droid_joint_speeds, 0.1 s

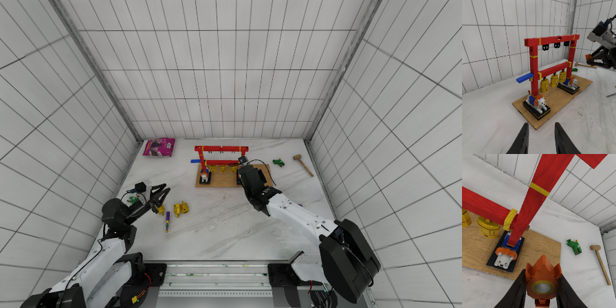R joints 35 81 49 -4 33 -8, 375 -153 163, 86 -6 -50, 19 -88 43, 30. L joints 9 53 9 42 51 1, 277 212 187, 74 -67 -4, -67 -74 1, 29. Camera -47 -62 794, 64 1 -77, 0 -100 -1

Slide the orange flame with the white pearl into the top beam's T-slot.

[0.40, 0.32, 0.24, 0.70, 0.38, 0.11, 0.82, 0.00, 0.00, 0.00, 0.00, 0.00, 0.00, 0.68]
